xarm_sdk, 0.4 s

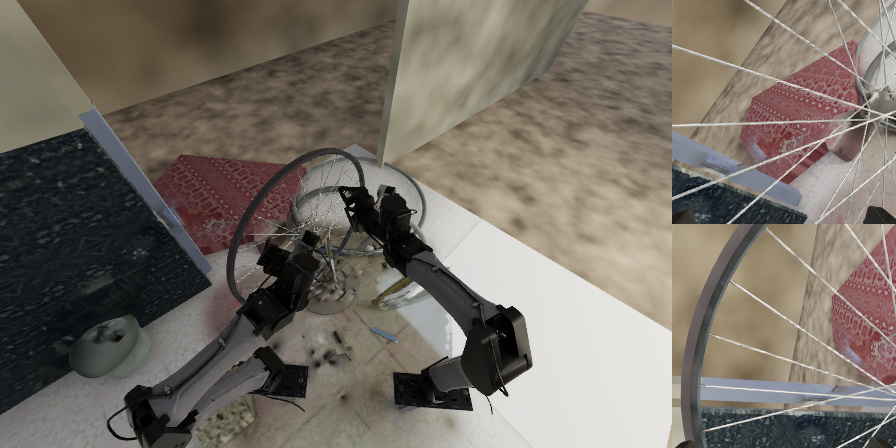R 407 38 728, 75 65 -12, 2 -21 -98, 83. L 269 200 679, 90 35 -25, 9 -73 -68, 83. Camera -120 32 1276, 62 4 -78, 6 -100 0
right.set_servo_cartesian([406.9, 38.2, 728.4, -97.1, -10.0, -47.9])
right.set_gripper_position(768)
left.set_servo_cartesian([269.4, 199.8, 678.7, -110.2, -43.4, -54.7])
left.set_gripper_position(771)

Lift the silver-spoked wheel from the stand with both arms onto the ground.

right.set_servo_cartesian([425.2, 85.8, 760.6, -77.3, 2.5, -51.4])
right.set_gripper_position(765)
left.set_servo_cartesian([257.6, 226.4, 703.7, -90.2, -41.3, -61.8])
left.set_gripper_position(765)
